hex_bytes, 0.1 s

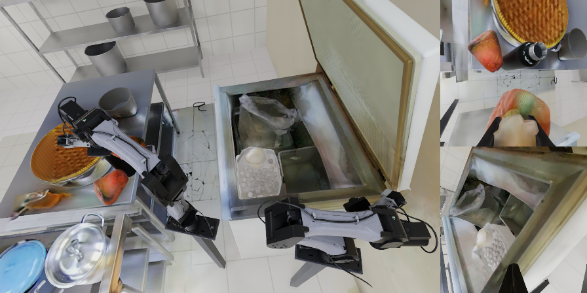R 340 765 300, 10 60 80, 54 64 -54, 0. L -500 579 477, -46 81 36, -4 -43 90, 29. Camera 1243, -11 80 59, 99 14 0

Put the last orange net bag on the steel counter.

800800800800800800FFF81D7E87FF80080C7E5FFF
